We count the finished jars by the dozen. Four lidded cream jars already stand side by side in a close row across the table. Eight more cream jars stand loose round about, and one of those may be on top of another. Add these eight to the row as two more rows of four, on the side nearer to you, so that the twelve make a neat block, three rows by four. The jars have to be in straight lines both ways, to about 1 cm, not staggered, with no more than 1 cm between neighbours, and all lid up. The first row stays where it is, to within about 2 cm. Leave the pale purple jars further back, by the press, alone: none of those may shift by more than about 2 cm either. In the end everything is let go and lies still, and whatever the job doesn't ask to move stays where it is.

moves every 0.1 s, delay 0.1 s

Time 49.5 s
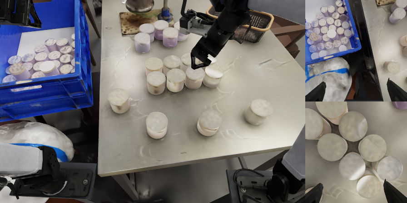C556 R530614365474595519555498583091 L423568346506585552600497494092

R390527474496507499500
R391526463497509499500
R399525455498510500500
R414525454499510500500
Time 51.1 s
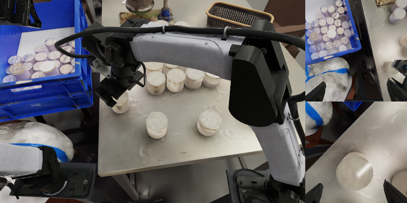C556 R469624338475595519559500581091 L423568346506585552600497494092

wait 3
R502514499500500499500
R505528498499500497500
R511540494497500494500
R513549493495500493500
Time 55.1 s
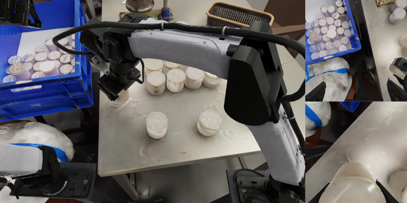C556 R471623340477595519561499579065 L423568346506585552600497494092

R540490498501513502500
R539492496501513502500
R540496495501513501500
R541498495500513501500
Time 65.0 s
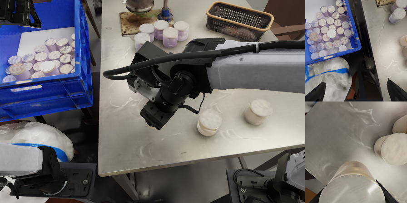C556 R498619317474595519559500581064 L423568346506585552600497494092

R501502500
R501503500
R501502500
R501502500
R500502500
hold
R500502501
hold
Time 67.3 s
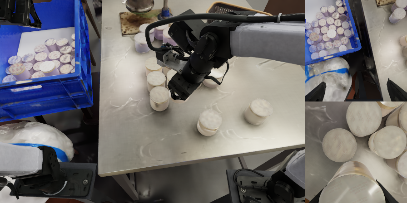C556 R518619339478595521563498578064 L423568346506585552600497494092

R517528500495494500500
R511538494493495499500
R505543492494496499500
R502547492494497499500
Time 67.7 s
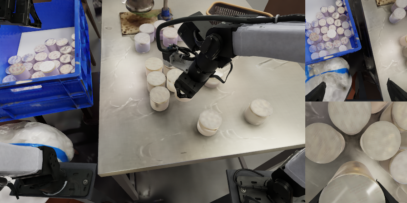C556 R521626343477595520561498579064 L423568346506585552600497494092

R503548490494497499500
R504538489494497500500
R505529487495498500500
R500516493497498501500
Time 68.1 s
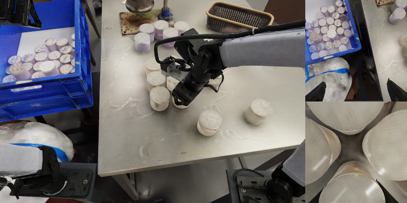C556 R521637344478596519561498579064 L423568346506585552600497494092

R497511498497498502500
R497506499498498502500
R495501501498498502500
R496501499498498502500
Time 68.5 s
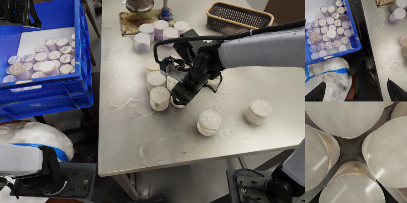C556 R520637345477595520561498579064 L423568346506585552600497494092

R498501499
R499501497
R499501497
R499501497
R499501498
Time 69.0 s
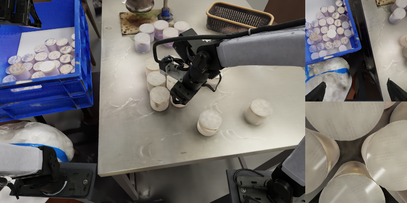C556 R519637346477595520561498579064 L423568346506585552600497494092

R499501497
R499502497
R500502498
R501502499
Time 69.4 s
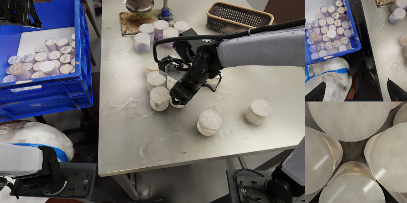C556 R518637345475595519560500580064 L423568346506585552600497494092

R501502499500500499528
R502502499500500499528
R502502499500501499515
R502502499
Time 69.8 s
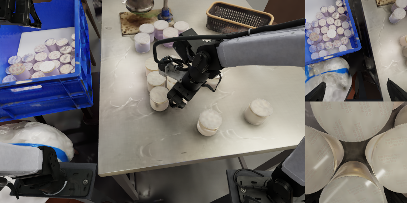C556 R518637345474595518559500581091 L423568346506585552600497494092

R502502499
R502502500
R501485501501501500500
R501468503503501501500
R501452504504500502500
R499439508507500504500
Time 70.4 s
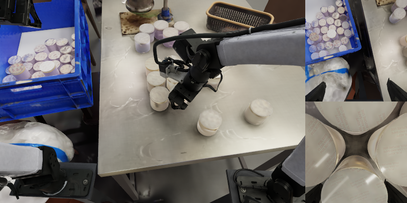C556 R520636343477596514559502581091 L423568346506585552600497494092

R501439503506501504500
R504446496504501502500
R503463497503501501500
R500475503504501502500
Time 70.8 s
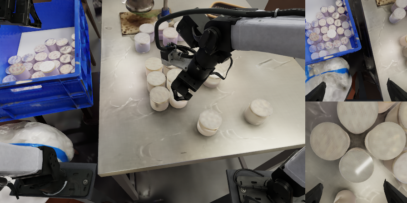C556 R521621341477596515559502581091 L423568346506585552600497494092

R499484504504500502500
R500486503503500502500
R500486503504501502500
R499486503504501502500
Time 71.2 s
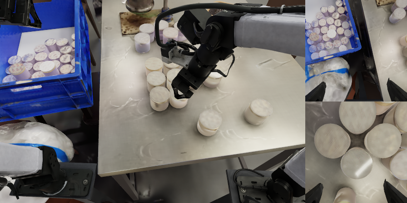C556 R521619341477596515559502581091 L423568346506585552600497494092

R499487503503501502500
R500490503
R501496502
hold
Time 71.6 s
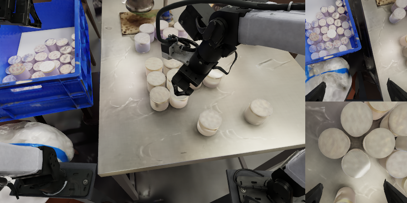C556 R520616342475595518559501581091 L423568346506585552600497494092

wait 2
R504500497500499500500
R511502488500496500500
R522504474500492500500
R532513459499487499500
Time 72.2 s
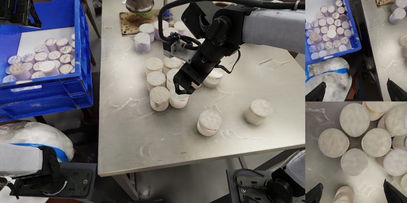C556 R522614341474594520559499581091 L423568346506585552600497494092

R535521449498483499500
R534526446497481500500
R529528448497481501500
R521527455497482501500
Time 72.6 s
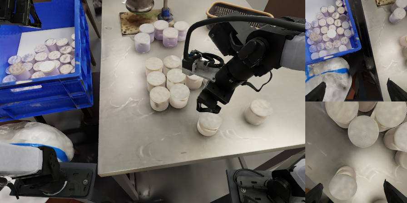C556 R535617327473595518550498587091 L423568346506585552600497494092

R512523466497485501500
R505518479497490501500
R501515487496493501500
R499513490496495501500
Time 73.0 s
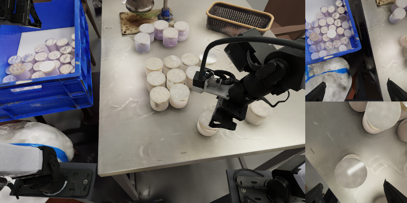C556 R540620319470594516540497592091 L423568346506585552600497494092

R499513491496496500500
R499513491496497500500
R499513491496497500500
R499510492496497500500
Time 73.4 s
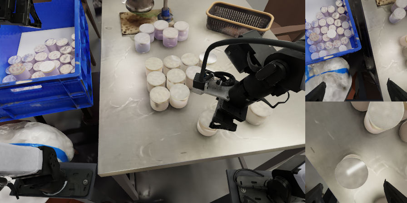C556 R540622319470594515538498592091 L423568346506585552600497494092

R499506495497498500500
R499504497
R500504498
R500503498
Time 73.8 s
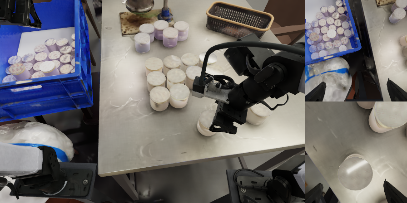C556 R540623317469594512537500593091 L423568346506585552600497494092

hold
hold
hold
R500515501
R500530502498500499500
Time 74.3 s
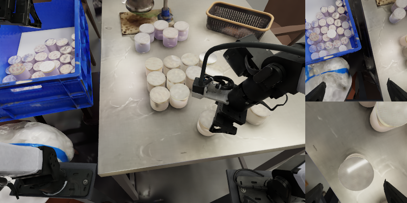C556 R540624317469594512536500593091 L423568346506585552600497494092

R501527499497500498500
R501527498497500499500
R499527502
R500525500499500500494
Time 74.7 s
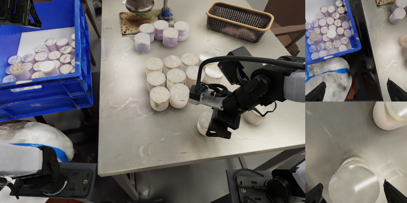C556 R540634318469595511536501593091 L423568346506585552600497494092

R502517498499500499494
R501506500500500500488
R500501501501500500488
R500498501501500500488
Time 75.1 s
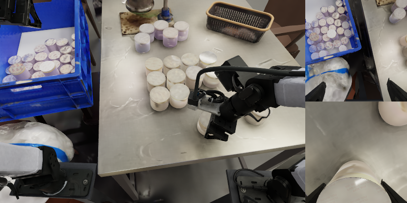C556 R540639318470595510536502593078 L423568346506585552600497494092

R500497502502500501488
R500497502502500501488
R500497502501500501488
R497478506503500502488
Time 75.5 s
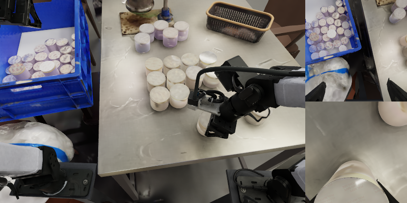C556 R540639318470595510536502593065 L423568346506585552600497494092

R494459511506500503494
R493445514507500504494
R490437520510501505494
R492447515507501503504
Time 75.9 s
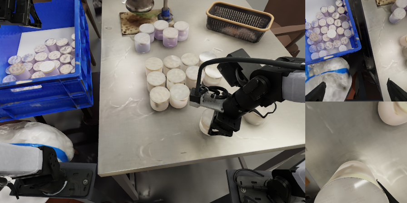C556 R540631317471595508536503593065 L423568346506585552600497494092

R495458510503501501500
R495471509503501501500
R495479511504501502500
R496485510504501502500
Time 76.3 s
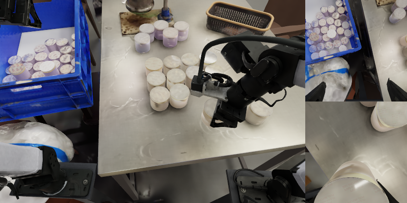C556 R540622317471595508536503593065 L423568346506585552600497494092

R496487509504501502500
R495487509504501502500
R495487509504501502500
R497489507503501501500
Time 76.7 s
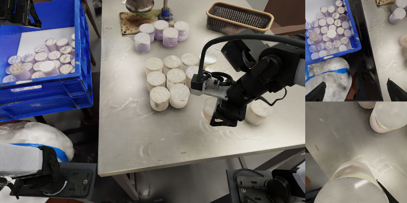C556 R539621318470595509536503593065 L423568346506585552600497494092

R499493504
R500497502
hold
hold
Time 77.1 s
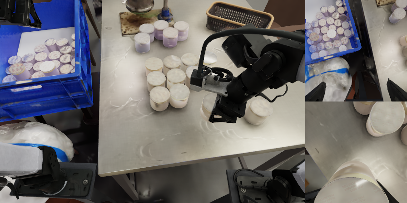C556 R539619319469594511537501593065 L423568346506585552600497494092

hold
R502500513500503500500
R503501526500506499500
R503503535499508499500
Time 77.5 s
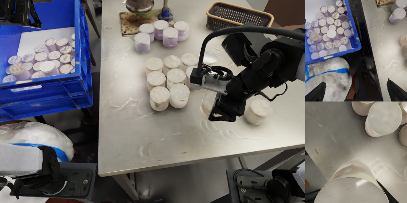C556 R539618321469595511538501592065 L423568346506585552600497494092

R504505538500509499500
R504504539500510499500
R505504538500510499500
R505516533498510498500
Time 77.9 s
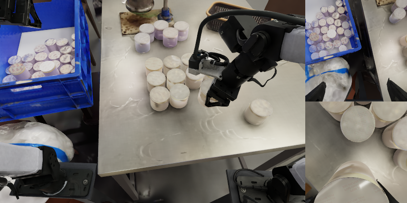C556 R539619334472595513547502588065 L423568346506585552600497494092

R505528527496510497500
R504540516495510497500
R502543508496510497500
R502544500496507497500
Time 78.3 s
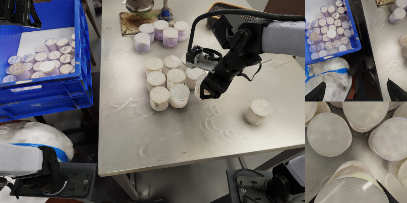C556 R538627344474595516555501583065 L423568346506585552600497494092

R503550491494504497500
R504544488494502497500
R505534486494501497500
R501520492497500498500
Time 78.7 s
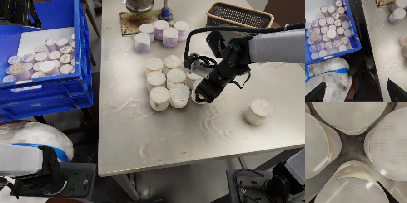C556 R538637346475596517560501580065 L423568346506585552600497494092

R496512499499500499500
R495506500
R494501502500499500500
R495499503
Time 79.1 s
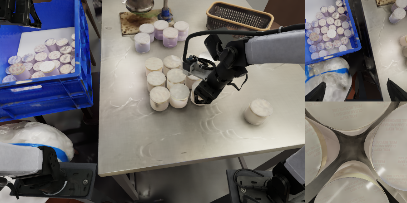C556 R538639347476596517560501580065 L423568346506585552600497494092

R496501500
R497503498
R497502498
R497502498
R497503498
R498502499
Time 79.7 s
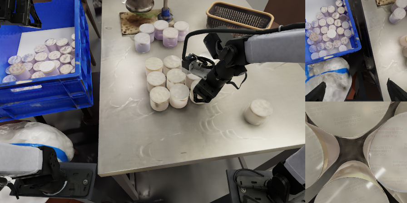C556 R537638348475595517560501580065 L423568346506585552600497494092

R499502499
R500502499
R500502499
R500502499500500499527
R500502499500500499527
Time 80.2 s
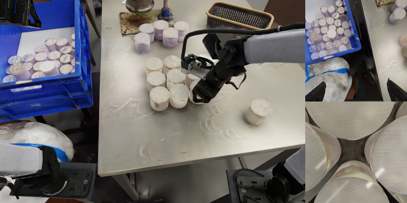C556 R536638348475595518560501580071 L423568346506585552600497494092

R501502499499500499515
R502502499
R502502499
R502501499
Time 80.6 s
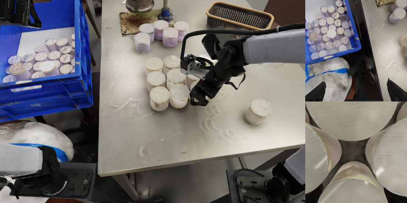C556 R536638348475595518559501581091 L423568346506585552600497494092

R502485502501501500500
R502468504503501501500
R502454505505500502500
R503443505507500503500
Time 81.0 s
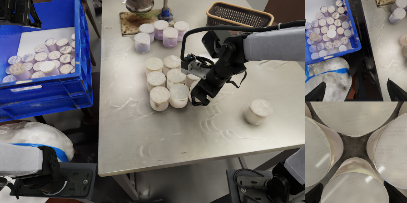C556 R537636346477596514559502580091 L423568346506585552600497494092

R506444502505500502500
R509450498502500501500
R508467500
R506479504504500502500
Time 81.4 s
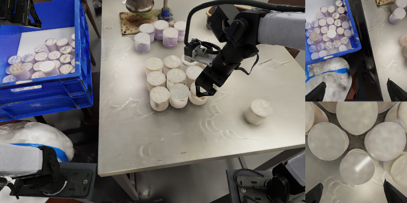C556 R538622345478596514560502580091 L423568346506585552600497494092

R503487503504499502500
R503489502504499502500
R503489502504499502500
R503489502503499502500
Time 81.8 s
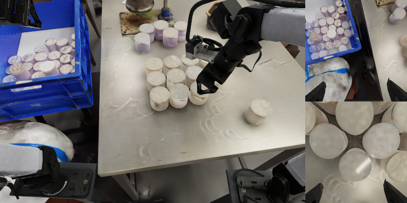C556 R538620345477596515560502580091 L423568346506585552600497494092

R502491501503499502500
R500494500
R499497500
hold
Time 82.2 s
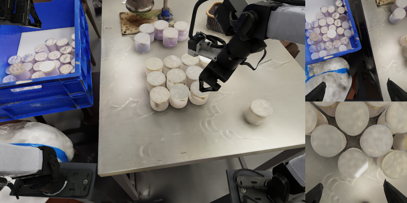C556 R539617346476596517559500580091 L423568346506585552600497494092

hold
hold
hold
hold
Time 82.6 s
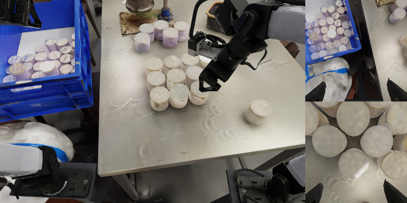C556 R539617346476595517559501581091 L423568346506585552600497494092

hold
R507501499500503500500
R526500495500510500500
R550502487500519500500
R569507474499528500500
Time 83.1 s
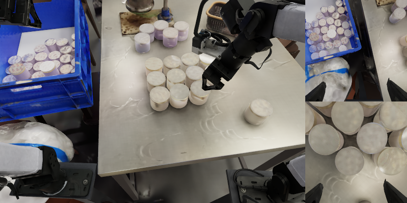C556 R544616346476595520564500577091 L423568346506585552600497494092

R576514463499534500500
R572520456498536501500
R562524454498535500500
R547525458497530500500
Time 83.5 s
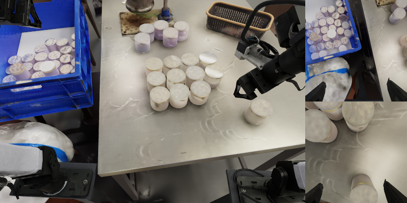C556 R569617336483594530587500549091 L423568346506585552600497494092

R530522469497521500500
R515517482496512500500
R506514490496506499500
R503512492496504499500
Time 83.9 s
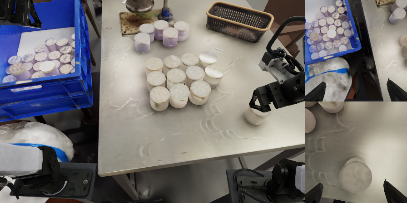C556 R578620329489593534595500531091 L423568346506585552600497494092

R503512492496503499500
R503512493496503499500
R503512493496503499500
R503509494496503499500
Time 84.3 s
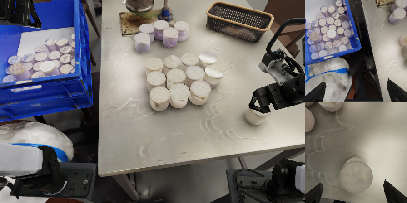C556 R579622328489594533595500530091 L423568346506585552600497494092

R502506497497502499500
R501504498
R500503498
R500502499
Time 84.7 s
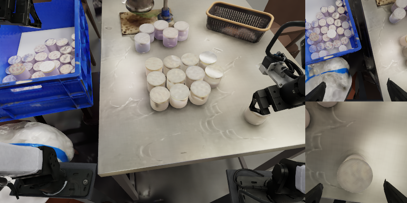C556 R579623327491594532596500528091 L423568346506585552600497494092

hold
hold
hold
hold
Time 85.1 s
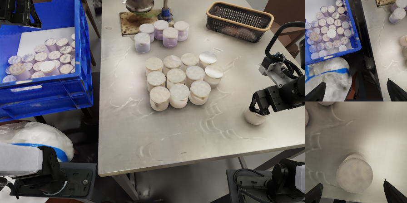C556 R579623327491595531596500528091 L423568346506585552600497494092

R499515500
R500530500498499501500
R500540498497499501500
R500539498
R499527498499499501494
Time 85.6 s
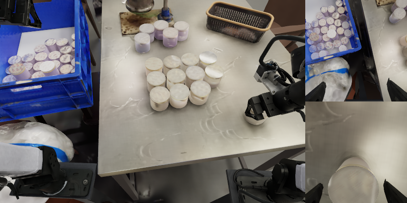C556 R580633327491595530596501527091 L423568346506585552600497494092

R499517498500499500494
R499506500501499500488
R500501501501499500488
R500499502502499500488
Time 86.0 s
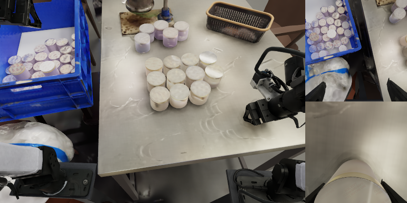C556 R580639327491595529596501527078 L423568346506585552600497494092

R500497502502499500488
R500498502502499500488
R500498502502499500488
R500478507504499500488
